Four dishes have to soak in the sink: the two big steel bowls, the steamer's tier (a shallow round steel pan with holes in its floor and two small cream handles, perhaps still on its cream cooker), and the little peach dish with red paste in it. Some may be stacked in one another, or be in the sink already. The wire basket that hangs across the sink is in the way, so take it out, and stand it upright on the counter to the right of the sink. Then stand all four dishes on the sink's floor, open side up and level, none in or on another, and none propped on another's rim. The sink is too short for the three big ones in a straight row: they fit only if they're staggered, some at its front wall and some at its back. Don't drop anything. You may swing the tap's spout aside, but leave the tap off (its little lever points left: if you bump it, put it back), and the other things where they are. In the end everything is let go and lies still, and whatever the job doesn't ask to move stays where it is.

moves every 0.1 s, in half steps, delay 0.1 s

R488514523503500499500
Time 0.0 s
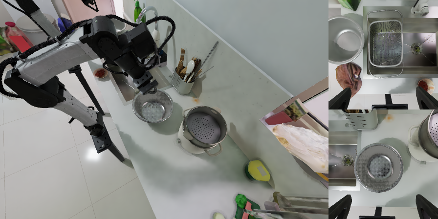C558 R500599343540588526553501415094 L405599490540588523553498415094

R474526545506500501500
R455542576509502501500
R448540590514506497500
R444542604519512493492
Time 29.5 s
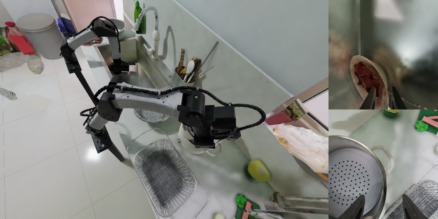C558 R564622293550586493486500401055 L409729492465576555552564444023

R538592493501500510500 L500498496
R526580495501500510500 L511476479
R519564496502500508500 L522454464
R513552499502500508500 L535416451
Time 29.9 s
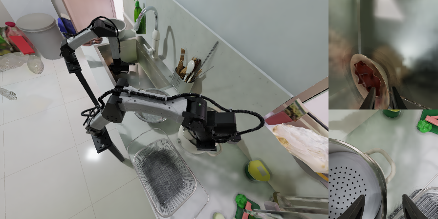C558 R568628292550587493486500401055 L408728491464576555551565443023

R510548499502500508500 L553382446498500492500
R507550500501500510500 L556350471495500485508
R508550498501500510500 L544334497490500482508
R506546499501500510500 L524332526485502483514
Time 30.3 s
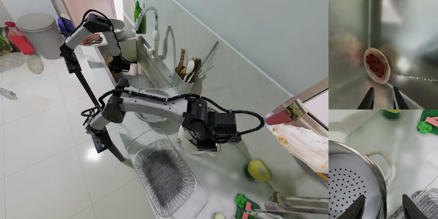C558 R569629292550586493486500401055 L416712485470576557551564442029

R501534498502500508500 L513336548483506485510
R500514500501500503460 L508342559480510487514
R498498499500500500460 L508346559480516487509
R497494501500500500464 L513348555478520486514
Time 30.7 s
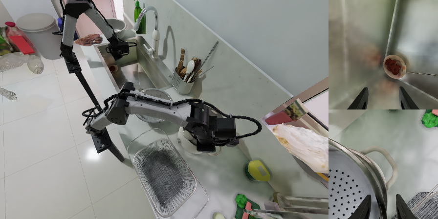C558 R570635292546588493486500401026 L419686494478581554558556440046

R497494501500500500484 L523342557477522483509
R497494501498500499492 L534336559477522481507
R498494499498500499492 L532334555477522481500
R498482499498498499492 L522352551475524480500
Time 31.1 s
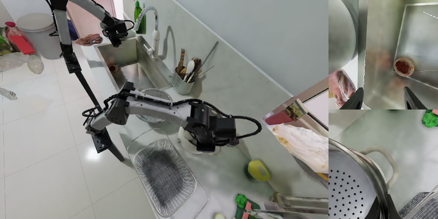C558 R570635292546588494485501401009 L420663506486586549558547433059

R497470498 L513370548475524480500
R498454499 L502414553475526472500
R497442501 L502446558476528466500
R497448501 L505470553480528464500
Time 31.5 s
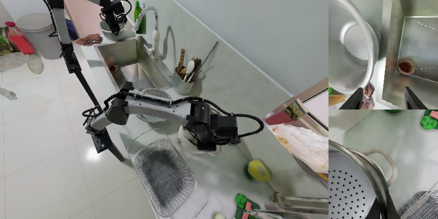C558 R570631292547588493486500401008 L419648517494591540557536426059

R494456501 L520474548487528461500
R493470503 L538468530495524466500
R493480503 L551464520503520469500
R494486506 L553462514505516473500
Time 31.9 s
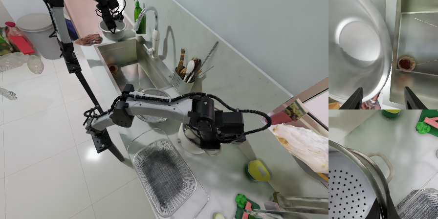C558 R570626291546588492486498401008 L413650522501595530554524419059

R500486504 L549462516507512474500
R504484505 L546462517509510475500
R505482503 L545462519510508476500
R505484503 L539462517509506478500
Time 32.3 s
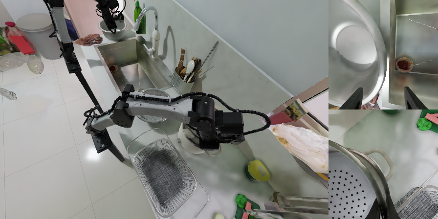C558 R569626291545589492486498401008 L415650522505596528551522417059

R503488502 L528466515508504484500
R503490502 L518472509506502490500
R502492504 L507482504504500493500
R502496504 L500492500
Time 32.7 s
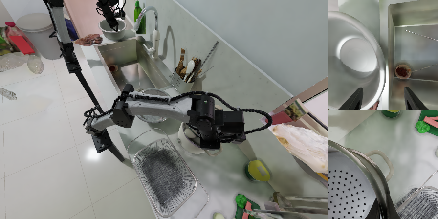C558 R569624291546588492486498401008 L420646524514594531551520417059

hold
L494506499
R501504503 L494508499
R501504503 L495508497
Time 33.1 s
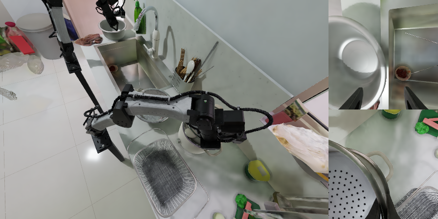C558 R569624291547588492486498401008 L420644524515593532551521417059

R501504503 L495506497
R501504503 L494506499
L495506497
L495506497
L495506497
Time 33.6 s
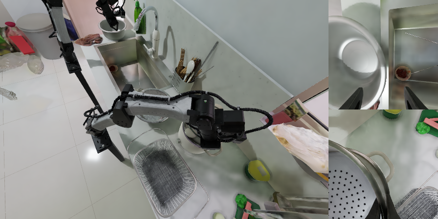C558 R570624292547588493486499401008 L420644524515593532551521417059

R482506524502496501493 L495506497
R465510549502488501493 L495506497
R439502582501480498493 L497506498
R434458610500472486493 L496504500
R425452632497464486493
